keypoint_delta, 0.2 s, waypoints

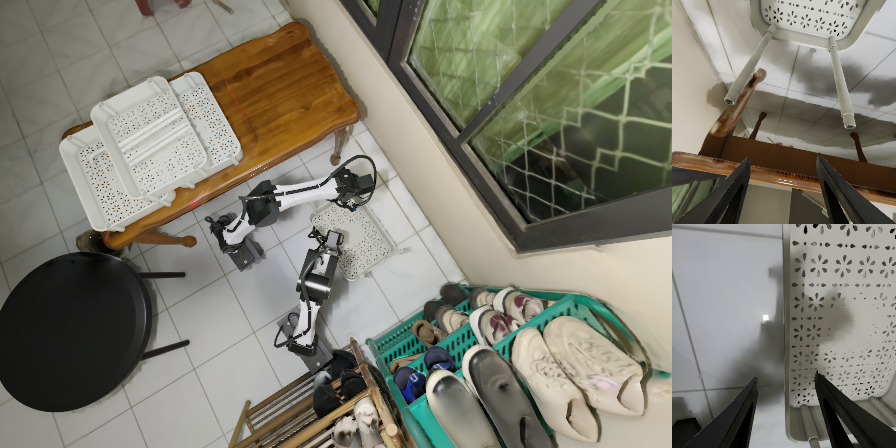R -36 1263 117, -2 99 17, 84 -7 54, 54. L -22 999 358, -24 84 48, -76 15 -64, 65. Camera 1402, 0 98 19, 100 0 0

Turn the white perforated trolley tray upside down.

R500501507505499506497498500 L505498500507500504500498498
